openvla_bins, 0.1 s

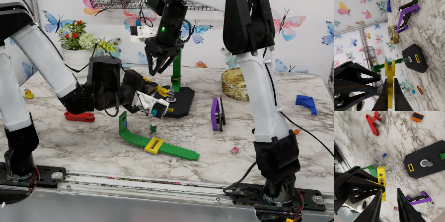R -30 -115 1101, -29 82 50, 58 -26 77, 30. L -37 -67 1093, 67 -20 72, -27 83 49, 10. Camera 617, 0 -88 -48

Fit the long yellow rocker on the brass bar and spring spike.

128 128 128 128 128 128 84 123 127 127 117 133 120 0
